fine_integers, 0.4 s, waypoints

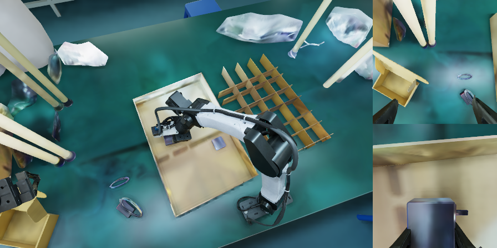R 364 -69 59, 10 42 -90, 99 -9 7, 46. L 277 352 321, 49 -1 -87, 0 -100 1, 92. Camera 68 -15 819, 39 -15 -91, -36 -93 0
36401,-6897,5902,-20924,-19322,-5350,4638,27729,35246,32070,30268,-21,7939,9180

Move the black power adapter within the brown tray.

48283,-2929,7305,-18028,-22587,-7183,108,27736,35244,32090,30264,-21,7954,9180
